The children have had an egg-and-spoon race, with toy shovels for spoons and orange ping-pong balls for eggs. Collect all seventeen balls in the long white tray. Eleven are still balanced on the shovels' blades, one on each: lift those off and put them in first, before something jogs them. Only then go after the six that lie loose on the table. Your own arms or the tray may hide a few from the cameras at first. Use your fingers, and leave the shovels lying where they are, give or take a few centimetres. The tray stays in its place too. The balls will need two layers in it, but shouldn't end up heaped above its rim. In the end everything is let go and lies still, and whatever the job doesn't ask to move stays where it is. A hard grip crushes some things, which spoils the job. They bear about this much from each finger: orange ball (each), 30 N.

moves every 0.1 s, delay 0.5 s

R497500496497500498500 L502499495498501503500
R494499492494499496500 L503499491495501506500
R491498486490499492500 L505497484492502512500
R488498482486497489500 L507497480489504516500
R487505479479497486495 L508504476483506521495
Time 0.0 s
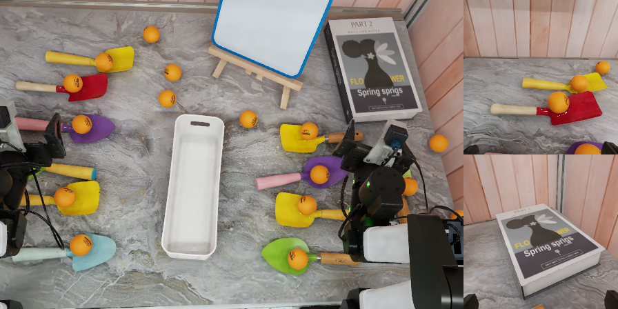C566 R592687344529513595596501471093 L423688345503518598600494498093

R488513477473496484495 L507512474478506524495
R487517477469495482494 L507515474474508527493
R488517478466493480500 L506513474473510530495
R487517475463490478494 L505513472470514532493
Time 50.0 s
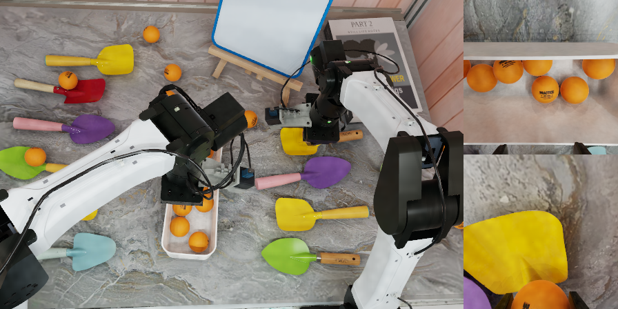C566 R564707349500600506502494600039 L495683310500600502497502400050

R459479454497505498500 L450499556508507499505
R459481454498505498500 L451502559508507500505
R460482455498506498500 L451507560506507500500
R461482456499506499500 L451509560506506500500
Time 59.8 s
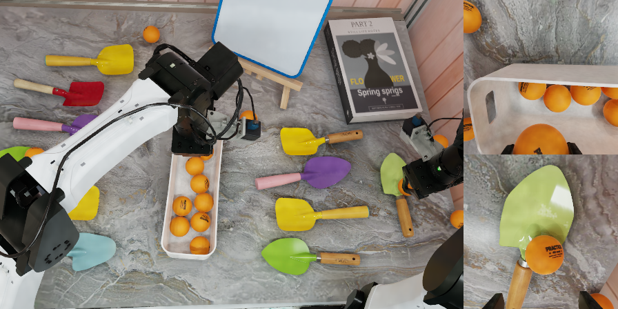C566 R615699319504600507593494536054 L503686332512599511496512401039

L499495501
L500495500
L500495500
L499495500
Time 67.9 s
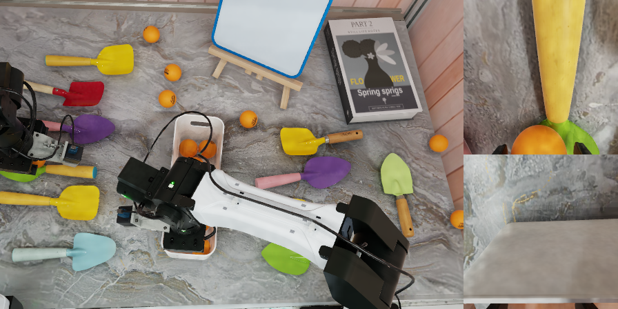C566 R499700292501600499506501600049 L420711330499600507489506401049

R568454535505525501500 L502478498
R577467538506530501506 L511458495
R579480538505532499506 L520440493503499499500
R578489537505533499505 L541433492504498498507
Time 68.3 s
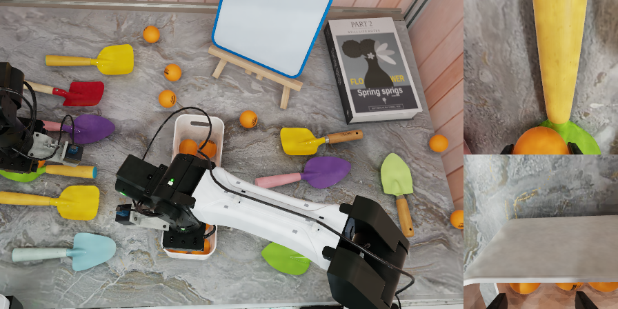C566 R500696292502600499507501600049 L420711330499600507489507401039

R575490539506533501500 L557438488502497497500
R569490537506528502500 L568454484499495497500
R563488536507524503500 L572464483497493497500
R550489530506516502500 L573471485498491496500
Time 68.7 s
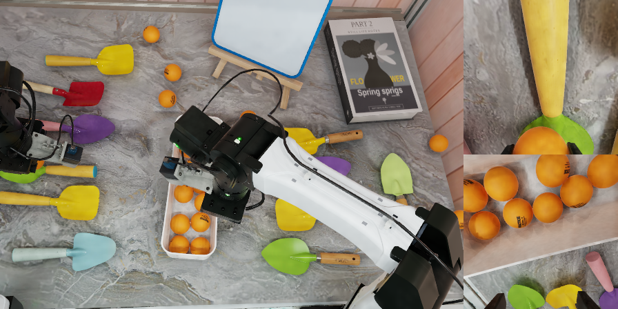C566 R522684306499600503537497593054 L422704329499600506488506401039

R541490525506509502500 L573475489498490496500
R527490518505502501500 L573480491498490497500
R518490515505499501500 L574482493498490497500
R508490511504497501500 L575482493498490497500
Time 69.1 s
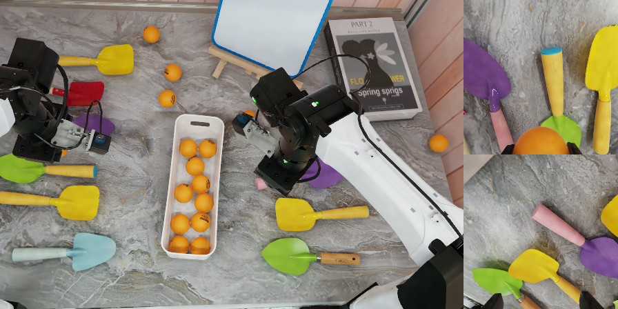C566 R546683319501600506568495573055 L444688327501600509484509402039

R503490509504497501500 L574483494499490497500
R501491507504498501500 L569490495499490497500
R501493506503498501500 L564496495499491498500
R502493506503499501500 L546509498498491499500
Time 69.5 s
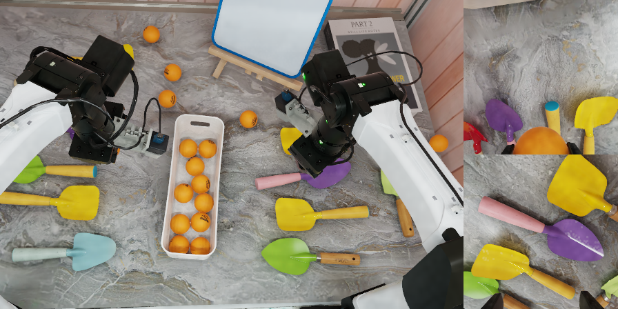C566 R557683324502600507576494565055 L466682325504600508485509402039

R501493506503499501500 L532519501499492499500
R501493506503499501500 L514520502499493499500
R501493506503499501500 L508516505501495498500
R501493505503499501500 L506509507502496497500
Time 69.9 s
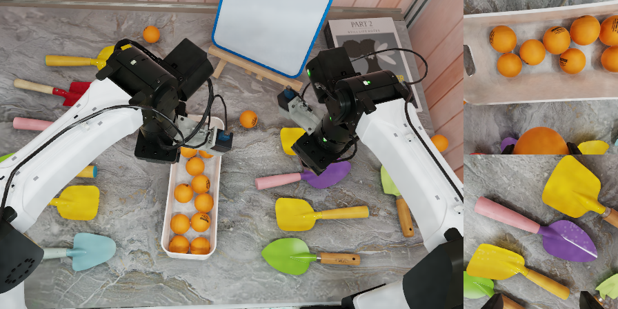C566 R558682325502600508574493566055 L495678324507599508488509401039

R501493506503499501500 L507504507502497497500
R502493506503499501500 L507499507503497497500
R501493506503499501500 L506499506502497497500
R501493505503499501500 L506499506502497497500
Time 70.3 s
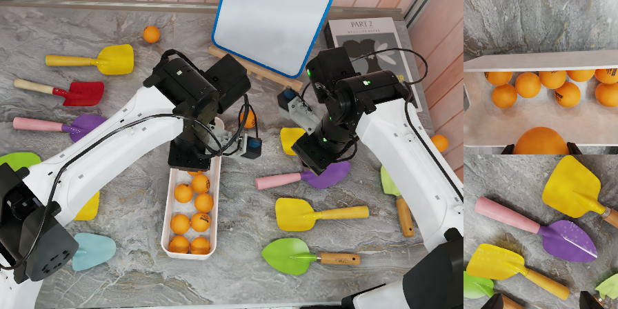C566 R558682325502600508574493567055 L501683322504600505491505401039

R501493506503499501500 L506499507502497497500
R501493506503499501500 L506499506502498497500
R501493505503499501500 L506499506502498497500
R501493505503499501500 L506499506502498497500
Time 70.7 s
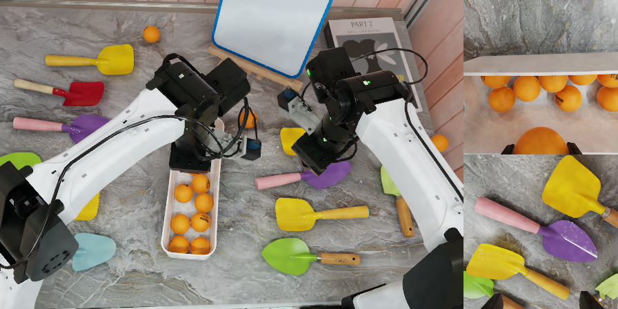C566 R558682325502600508574493567055 L501685322504600505492505400039

R501493506503499501500 L506499506502498497500
R501493506503499501500 L506499506502498497500
R501493506503499501500 L506499505502498498500
R501493506503499501500 L504499504
R501493506503499501500 L503499502
R501494505503499501500 L502498502
R501496503 L502498502
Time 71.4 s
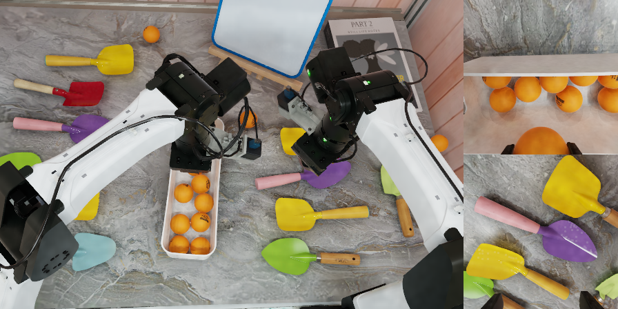C566 R558682325502600508574493567055 L502685323505600505493506400039

R500497501 L501498502
R500498500 L501498502
R500498500 L501498502
R500498500 L501498502
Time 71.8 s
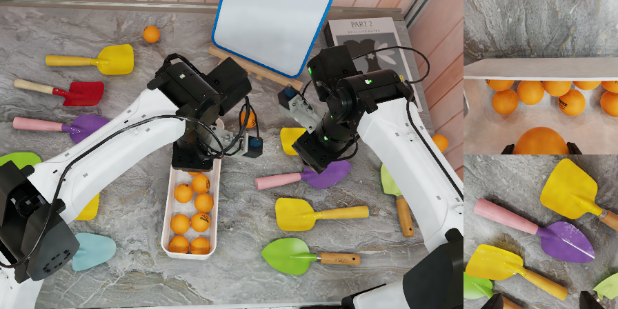C566 R558681327501600510574493567055 L502685324506600506494507400039

R500498500 L501498501
R500498500 L501498501
R500498500 L501498501
R500498499 L501498501
R500498499 L501498501
R500498499 L500507500502499501500
R500498499 L498516498503499503500
R500498499 L497527498503499504500
R500498499 L498531498503499503500
L503525502504500500500
L505521505504500499500
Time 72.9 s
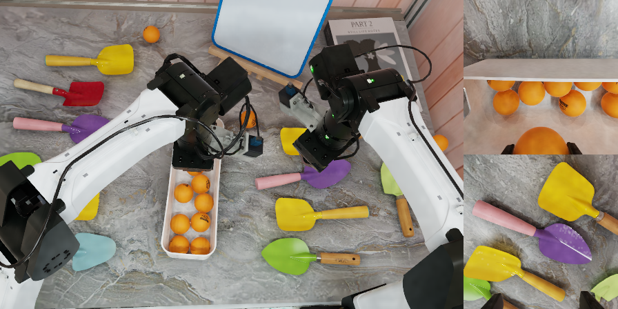C566 R558681327501599510574493567055 L503685324506600507494507400039

L506513505504500498500
L505511504
L502510501501500500514
L501509499500500501511
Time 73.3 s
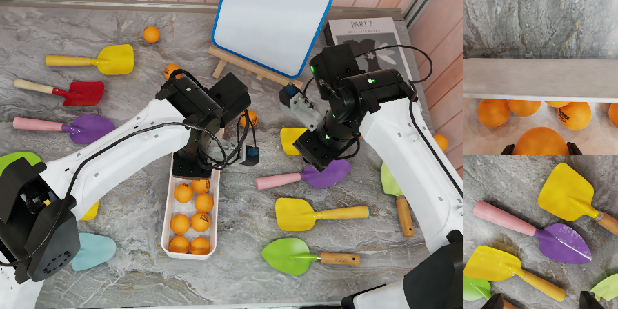C566 R558680327501599511574492567055 L501696323501600507496507400039

L499508497500500501506
L498508496
R512501502499499499500 L496495494501501501500
R524502505499497498500 L495480493502501500500
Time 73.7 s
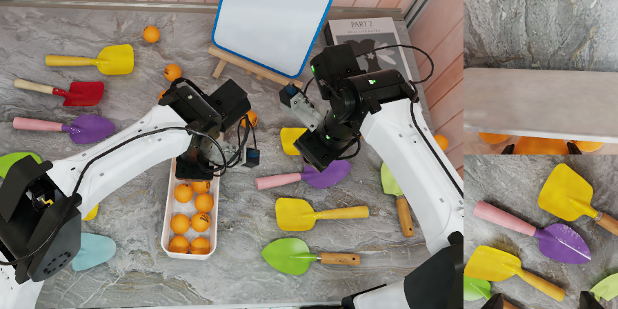C566 R558680327501599511574492567055 L503699325503599510496510401043

R545504509498493496500 L490458497505498497500
R558505512498488494500 L486437500507496495500
R569506514497482492500 L477430523510484490500
R574508517495476490500 L470435543510474486500
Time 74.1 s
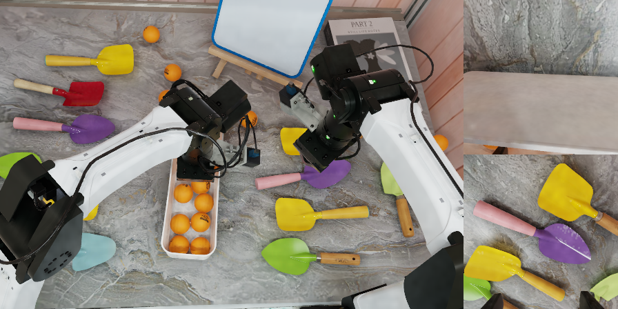C566 R558680327500599511574492567055 L503700325503599510497511401050

R577509520494472488500 L460461560507463485500
R579510520493469487500 L459483565502457486500
R580510519492468487500 L468500564499456485506
R581510519491467487500 L478511565497456483506
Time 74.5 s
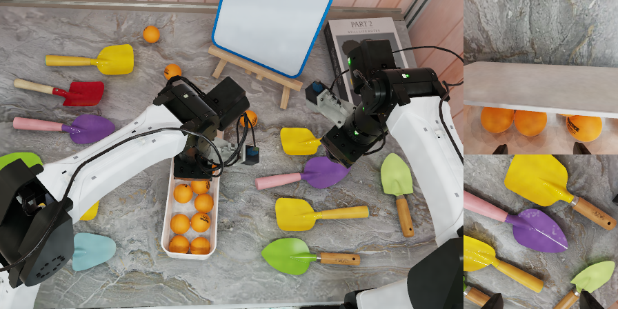C566 R573680330503599511572491569055 L502692325505599513499513401050

R582513519490468487500 L484528558495460485506
R581517518489469488500 L487537553494463487500
R573525517489473489500 L495539536494472490500
R566532516490476491500 L503536523496479492500
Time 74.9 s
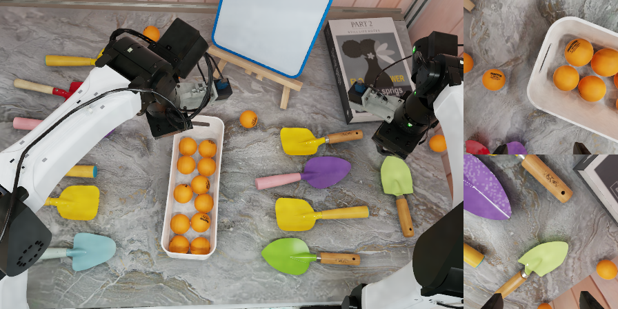C566 R601682336511599508554487583055 L488679347511596527542520412052

R545539513491481493500 L505525512497488495500
R529541511493485495500 L506516508499493496500
R515534508495490496500 L505509506500497497500
R508530505495494498500 L504503505501498498500
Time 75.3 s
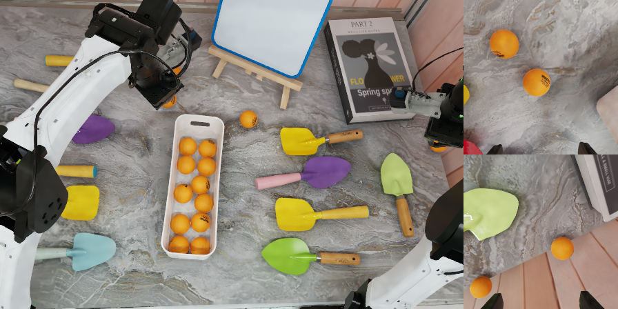C566 R627685343520598506530488595055 L482691365510596526574510434057

R504524501495497499500 L503500504
R502520499495498499500 L502500503
R501517497495499500500 L502500503
R500515496495499500500 L502500503
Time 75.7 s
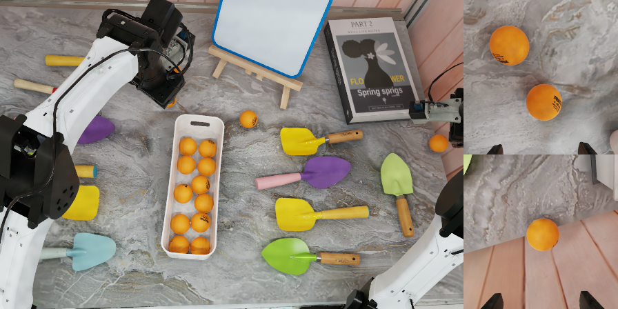C566 R638693346524597505517491598055 L482698367510597524581506441057

R500515496495499500500 L502500503
R499515495495499500500 L502500503
R500515495494500501500 L502500502
R500514495494500501500 L502500502
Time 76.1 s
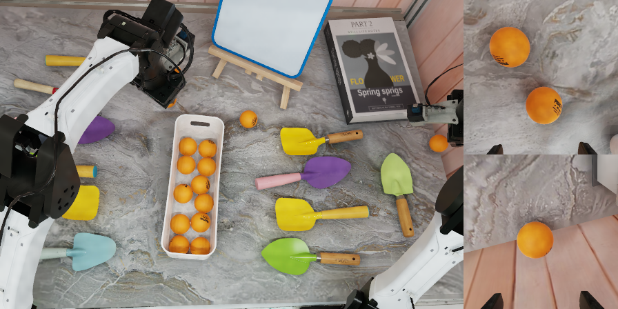C566 R640696348525596507513490599055 L482699367510597524582506443057

R500513495495500500500 L502500502
R500512496495499500500 L502500502
R500512496495500500500 L502500502
R499513495495500501500 L502501502
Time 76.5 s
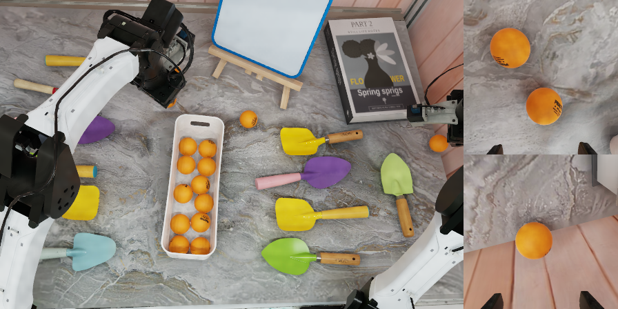C566 R640697348526596507513490599055 L482699367510596524582506443057

R499513495495500501500 L501501501
R499512495495500500500 L501501501
R499513496495500500500 L502501501
R499513496495500501500
R500513495495500501500
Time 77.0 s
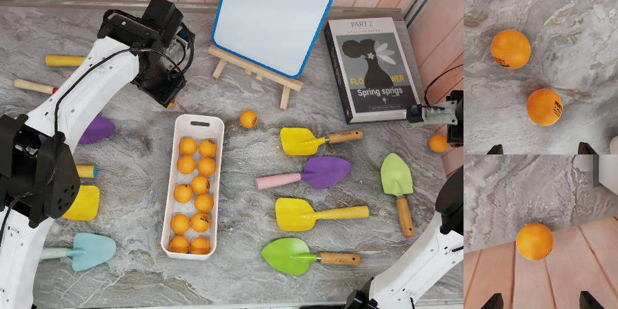C566 R640697348526596507513490599055 L483699368510596525582506443057

R500513495495500501500
R499513496495500501500
R499513496495499500500
R499512496495499500500
R499513496495500501500
R499513495495500501500
R499513495495500501500
R499513495495500501500
R499525495495500501500 L502512502
R500538495495500500500 L504523504
R500549496495500501500 L505534505
R503551499496500500500 L504542504
R505542503 L502537503
R505534505 L502528504
R504524504499499498495 L502516503
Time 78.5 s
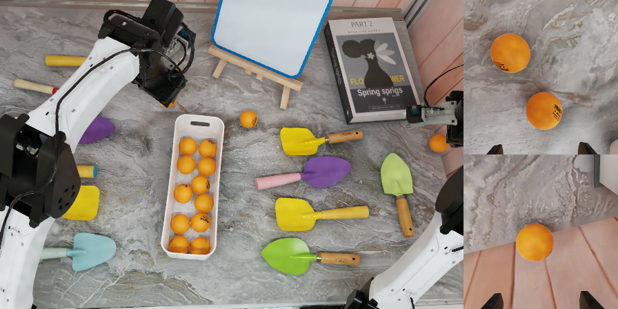C566 R640700348525597506513491599055 L483700369512596526582506443057

R502519502499499499495 L501510503
R501515499498500499493 L500508500500500500495
R500513497497500500493 L499508498499500500495
R500513496496500500493 L498508496498500501493
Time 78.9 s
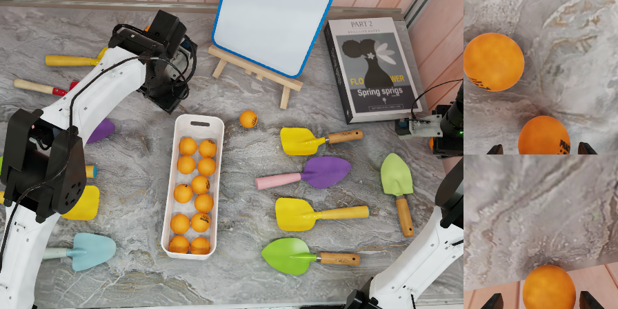C566 R640712348524597504513493599055 L484712370511596524582505443057

R499513495496500501493 L498508495498500501493
R499513495496500501493 L498508495498500501493
R499512495496500501493 L498507495498500501493
R498502494496500500500 L497507495498500501493
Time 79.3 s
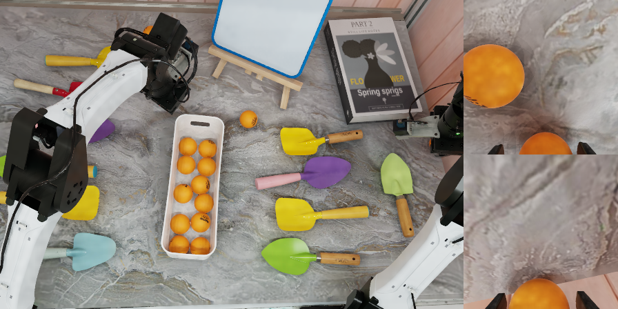C566 R641714349526596506513491599048 L485712372512596527582506443054

R497494493496500500500 L497506496498500501493
R496478491496500500500 L496495493498500501495
R495462489497500500507 L496483491
R496455490 L494462484498502502500
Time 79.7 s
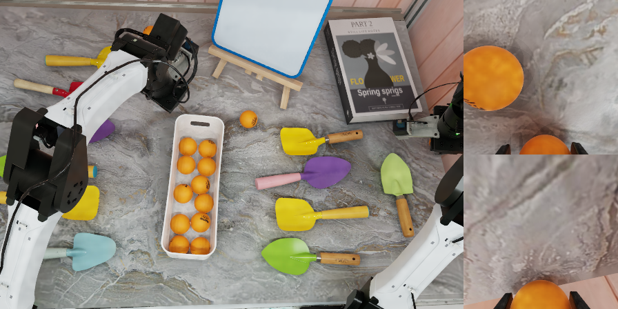C566 R641714349526597506513491599039 L485713372512596527582506443045

R497452491 L492441479498504503500
R497463492 L494422467498511504507
R496475491 L497409457499518506500
R496486491497500501500 L502415437498525508500
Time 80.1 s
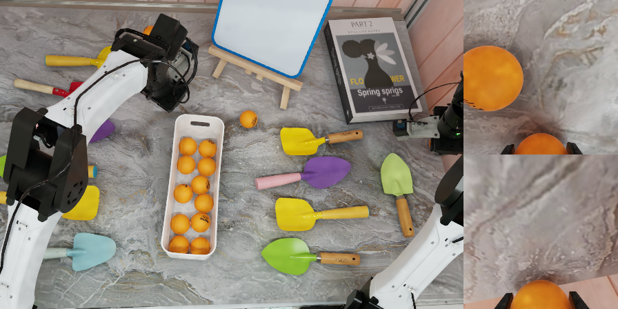C566 R640712348525597503513494599039 L485713372512596526582505443039

R497490493 L505431422495530511500
R498490496 L506455410493534513500
R499490498 L505474406491536515500
R500490498 L503487406491537515500
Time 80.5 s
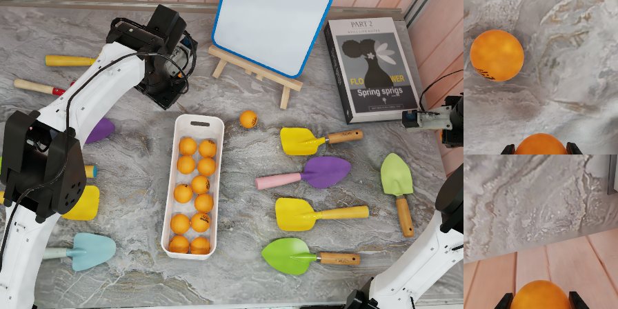C566 R640701348526596505513491599039 L484703368510597523580505440039

R500490498 L504489411492537513500
R500491499 L505489413493536511500
R500491499 L505488415494534509500
R500491499 L504490420495530507500
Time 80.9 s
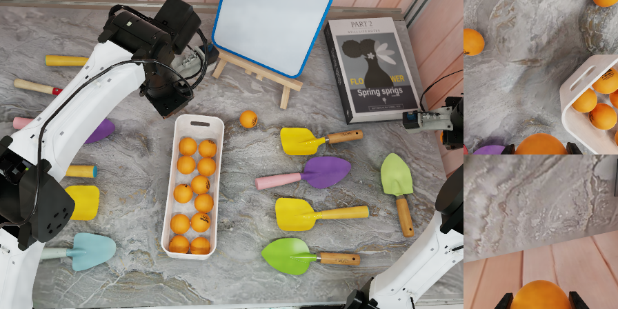C566 R639701346524597503513494599039 L490682348511598518560508420039

R500491499 L502493425496525506500
R500491499 L499499441497518505500
R500492498 L497504453498513504500
R500493498 L495506473499507503500
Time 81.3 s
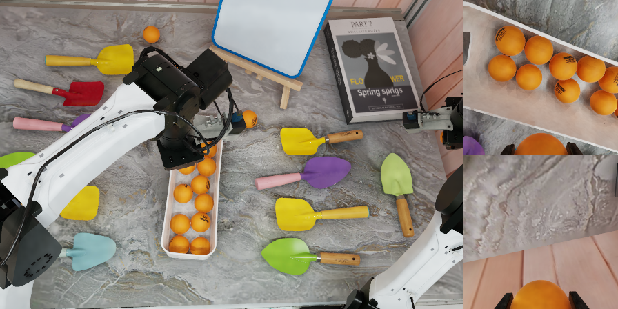C566 R639701346524597503513494599039 L496682320504600505526504404039

R500495499 L494506486499504501500
R500497499 L495500495
R500498500 L494497496
R501498499 L493494495
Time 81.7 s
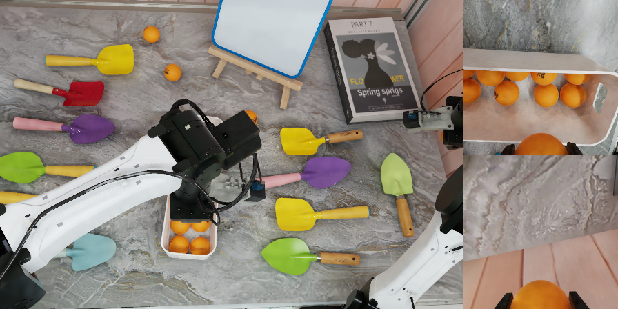C566 R639700346524597503513494599039 L501683297499600499499499400039

L492493495
R501498500 L491493494
L491493494
L491493494
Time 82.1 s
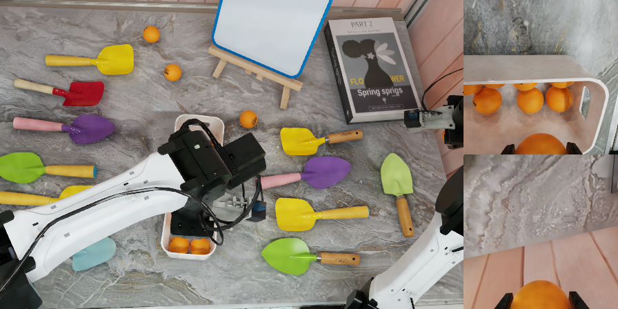C566 R639699346524597503513494599039 L501686294498600499497499400039

L491492494
L491492494
L493492495
L493494496
L494495496
L494495496
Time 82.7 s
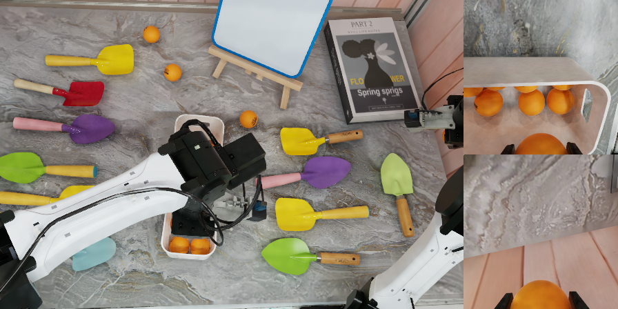C566 R639699346525597503513494599039 L502686294498600499497499400039

L494495495
L494495496
L494495496
L494495496
L494495496
L494495496
L494495496
L495496496
L496498497
L497500498
L497501498
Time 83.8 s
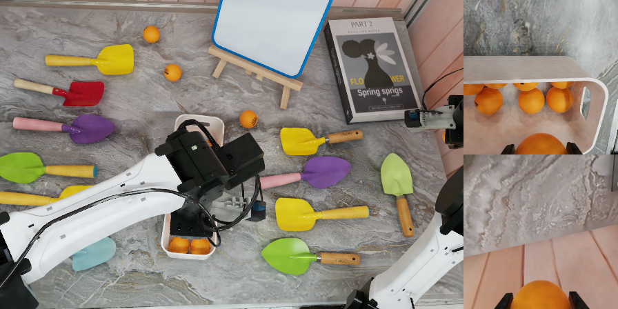C566 R639698346525597503513494599039 L501686294499600500497499400039

L497501498
L498511500
L499521502
L501531504
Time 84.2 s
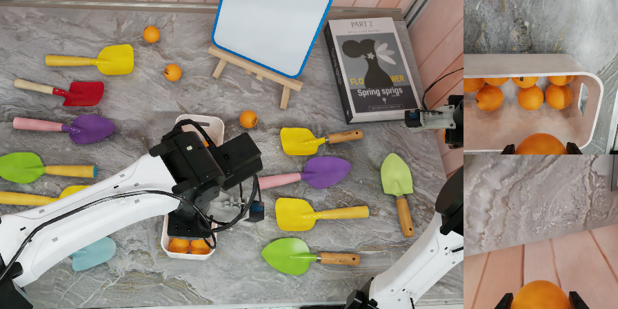C566 R639698346525597503513494599039 L501684294500600500496500400039

L506536506
L509535507
L509535508
L509529508
L507525507
L506519506500499500514
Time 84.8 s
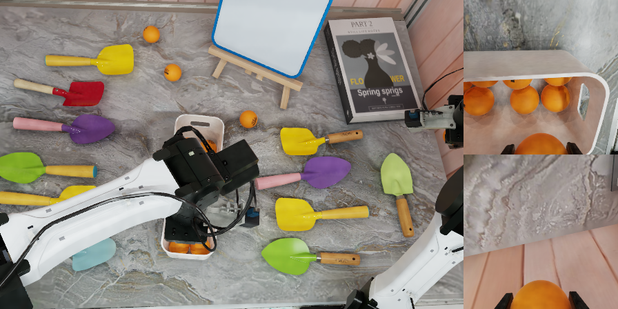C566 R639698346525597503513494599039 L499690293497600498495498400039

L504516504500499501510
R494491498 L502514503500499502506
R489482496 L500513502
R470478490 L498500501
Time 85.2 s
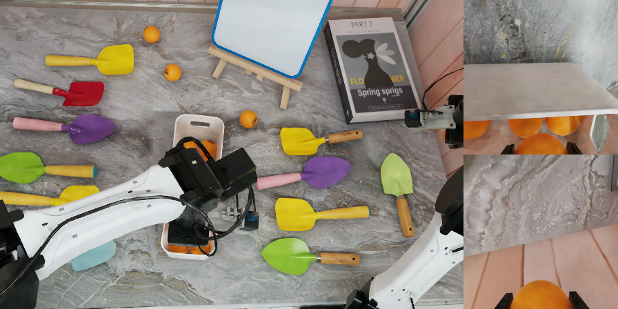C566 R639698346525597503513494599039 L500697294499600499495499400039

R453478486500500501500 L496488500
R434486480498500503500 L494467506500498502500
R426495476496501505500 L492448512500497501500
R425502473496502505500 L487444534504490499500
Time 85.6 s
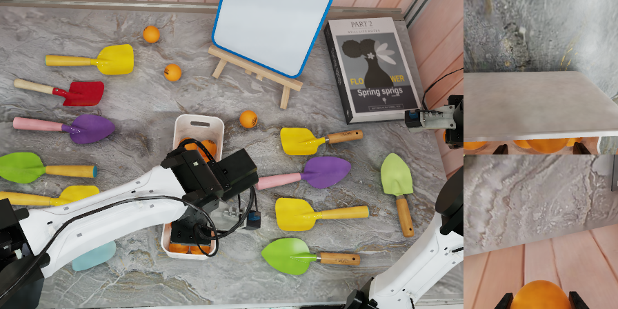C566 R639697345525597503513494599039 L502699294500600500495500400050

R426504472496503506500 L479450551506484499500
R426504471496504506500 L474470566507477499500
R427502472496505506500 L476486575508473498500
R426503471496505507500 L481504580508469496500
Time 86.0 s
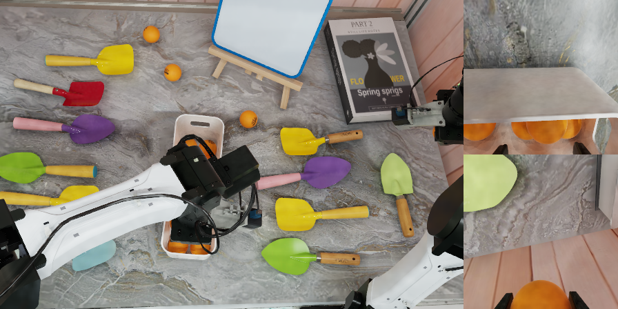C566 R625688342525596506509491599039 L502693295500600500495500400050

R425504470495505507500 L486513584509466494500
R425504469495506508500 L491513588512464490505
R426504469495506508500 L494509593514462486505
R426504468494507508500 L496506596515462482500
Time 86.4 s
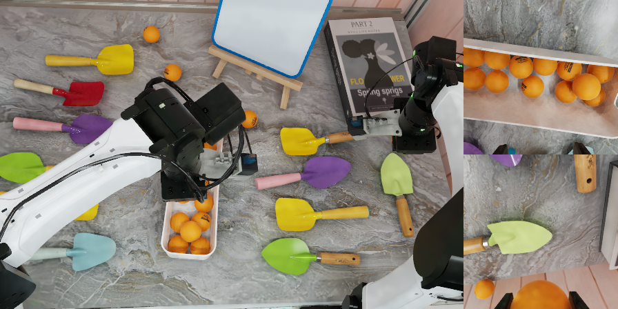C566 R597685334522597506504493600039 L497675314509599510516508402050

R427504468494507507500 L495506598515462480500
R427503468494507507500 L496511598513464479500
R427501471495507507500 L497515597512466479500
R427500473495508506500 L500525588510471480500
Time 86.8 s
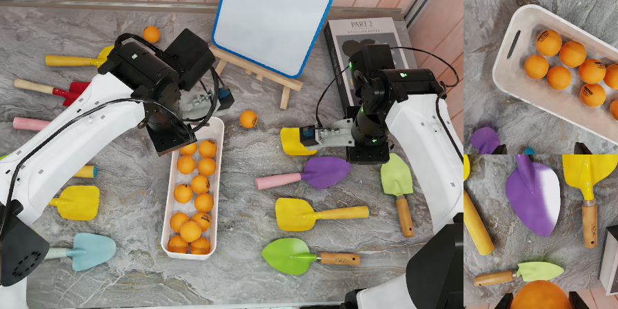C566 R573683327516598507501493600039 L490678338510597520548513413054

R426502475494508505500 L501534577509475481500
R426506474493508504500 L504540554507482485500
R426508474493507503500 L507540539506486488500
R431509475494507503500 L508531526506491491500
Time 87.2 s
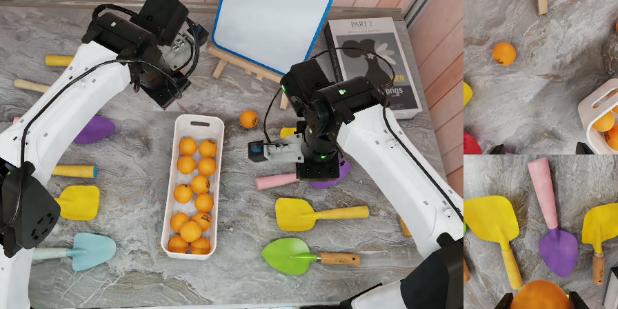C566 R552682319511599505499495600039 L486680362515592535575512435054

R435512477494507502500 L508526521505494494500
R449518482494508501500 L506519517504496496500
R459523486494507499500 L504514515504497497500
R476526492495506499500 L503513512502497498500
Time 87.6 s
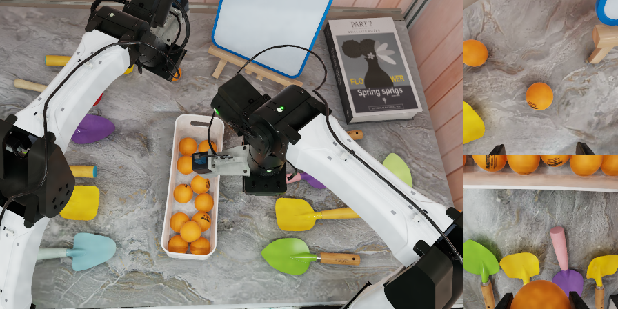C566 R527679311504600505498495600039 L484690381519588545589504454054

R485526497496505499500 L502514510501498498500
R491521498497504499500 L502513509
R493519498497503499500 L501513509
R495518497496503498500 L501513510
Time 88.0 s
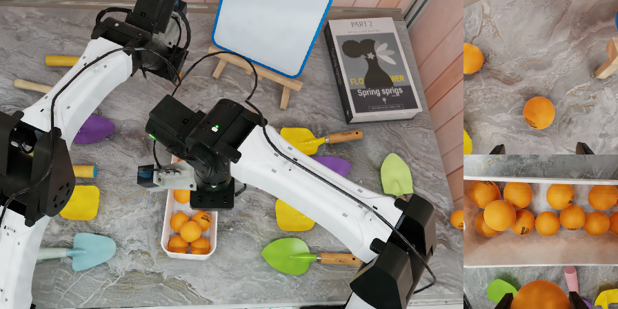C566 R506680304500600503500497600039 L486694384521585549591501458054

R495518497496502498500 L500513509
R496518496496502498500 L500513509
R496518496496502498500 L500513509
R496518496496502498500 L500513509
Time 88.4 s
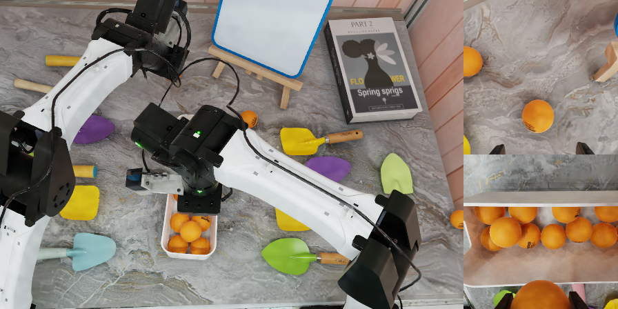C566 R504682304500600503503497600039 L486695384522585549591501458054

R496518497496502498500 L500513509
R496518496496502498500 L499512508
R496518496496501498500 L499509506
R496518496496501498500 L498503504
R496518496496501498500 L499497503
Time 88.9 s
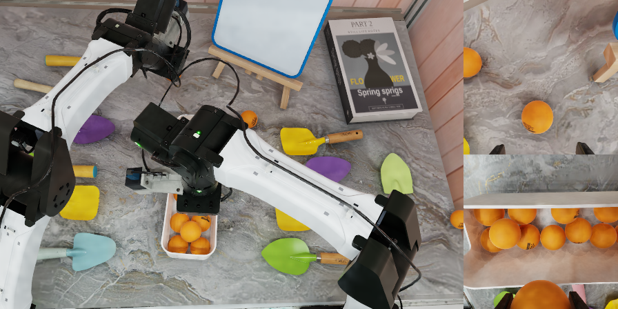C566 R504682304500600503503497600039 L486695384522584549591500458054

R496518496496501498500 L499496502
R496518496496501498500 L499497501
R496515497496501498500 L499497501
R496510498 L499497501
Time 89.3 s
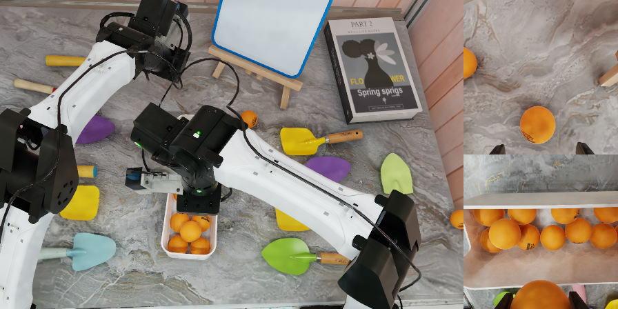C566 R504682304500600503503497600039 L487699386522585549591500459054

R498503499 L499498501
L499497501
L499497501
L499497501
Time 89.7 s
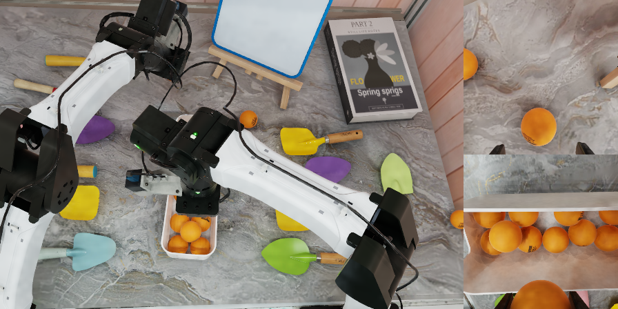C566 R504685303501600501504499600039 L487699386522584549592500460054

L499497501
L499497501
L499497501
L499497501
